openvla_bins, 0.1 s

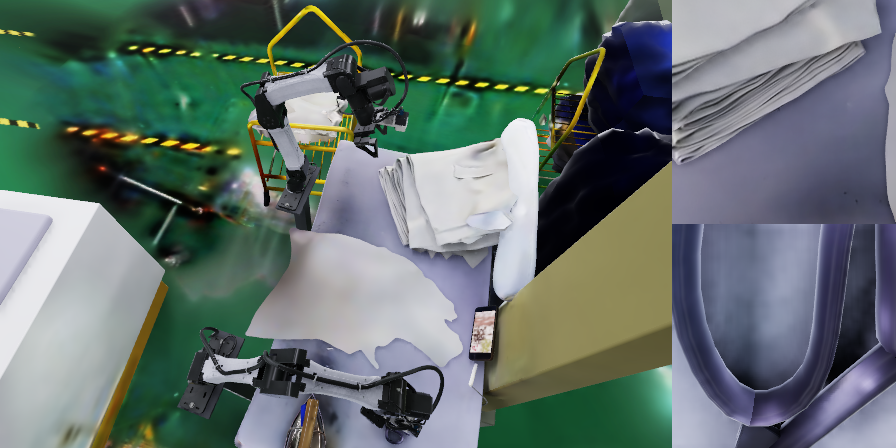R 110 498 1017, -5 52 85, -57 69 -45, 43. L 128 -241 1097, 43 59 68, -33 80 -50, 92. Camera 1143, 1 -51 -86

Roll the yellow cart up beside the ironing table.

124 122 120 128 125 129 122 128 119 137 128 118 116 255
